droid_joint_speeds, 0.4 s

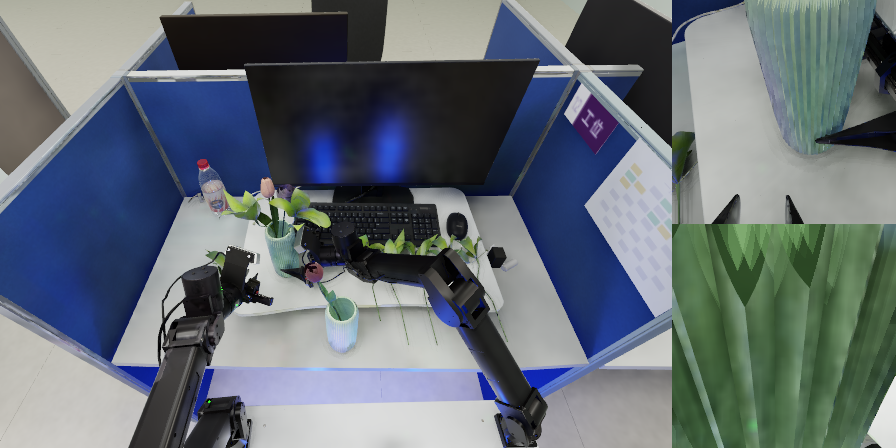R joints 42 138 98 25 -41 -13, 397 209 105, 10 97 -21, 100 -10 -1, 72. L joints 6 48 34 -18 15 19, 301 279 181, 82 -21 -53, -32 -94 -12, 24. Camera -114 72 854, 64 0 -77, -2 -100 -2

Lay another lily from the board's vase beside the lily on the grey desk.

[0.00, 0.00, 0.00, 0.00, 0.00, 0.00, 0.25, -0.29, -0.24, -0.39, 0.84, -0.05, -0.15, 0.72]
